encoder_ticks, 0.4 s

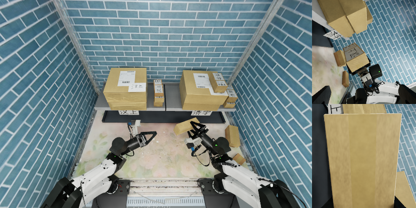R joints 19 55 9 53 -22 -79, 275 -144 228, 75 65 9, 4 -18 98, 62. L joints -31 55 13 53 34 -72, 210 68 257, 41 -90 14, -41 -4 91, 93. Camera -103 70 881, 64 -2 -77, -1 -100 2
2264,2674,2146,2648,1798,1151,62,1698,2675,2191,2647,2436,1231,93

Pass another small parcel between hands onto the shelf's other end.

2328,2898,2326,2804,1584,897,21,1698,2675,2191,2647,2436,1231,94
